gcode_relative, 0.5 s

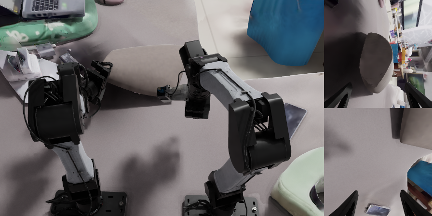R 278 -112 124, 36 -3 -93, 93 -6 36, 77. L 387 182 120, 87 -35 -35, 22 -35 91, 93. Camera -373 -36 871, 65 3 -76, 4 -100 0

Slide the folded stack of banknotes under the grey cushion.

T1 G91 G1 X0.0 Y0.0 Z0.0 A0.0 B0.0 C0.0 S76.4
T2 G91 G1 X-43.0 Y36.5 Z43.0 A5.0 B12.1 C0.6 S94.2
